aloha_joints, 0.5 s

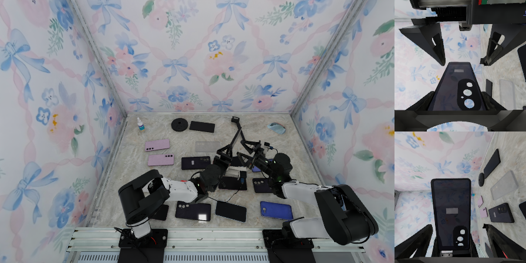R joints 15 80 21 58 -31 91, 337 -127 195, 70 71 -3, -6 1 -100, 91. L joints -60 100 44 55 -30 91, 309 -61 211, 87 -50 -2, -1 2 -100, 76. Camera -117 75 885, 63 0 -78, 0 -100 0
[-1.049, 1.743, 0.765, 0.959, -0.530, 1.585, 0.83, 0.256, 1.405, 0.365, 1.006, -0.535, 1.594, 0.99]

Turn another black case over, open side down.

[-1.049, 1.743, 0.764, 0.959, -0.530, 1.585, 0.39, 0.278, 1.433, 0.404, 1.034, -0.490, 1.605, 1.00]
